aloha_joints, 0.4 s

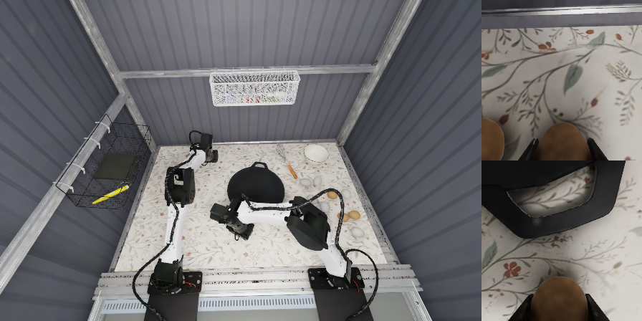R joints 66 124 92 -61 9 97, 188 44 25, 13 -11 -98, -51 -86 3, 41. L joints -9 149 124 -30 -4 -6, 625 216 22, 58 -2 -82, -4 -100 0, 41. Camera -132 45 890, 64 0 -77, -2 -100 -2
[-0.157, 2.594, 2.159, -0.524, -0.069, -0.099, 0.44, 1.152, 2.172, 1.603, -1.057, 0.165, 1.687, 0.44]

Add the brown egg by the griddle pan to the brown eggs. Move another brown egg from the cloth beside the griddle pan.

[-0.153, 2.600, 2.164, -0.508, -0.091, -0.112, 0.39, 1.165, 2.168, 1.595, -1.049, 0.175, 1.691, 0.40]
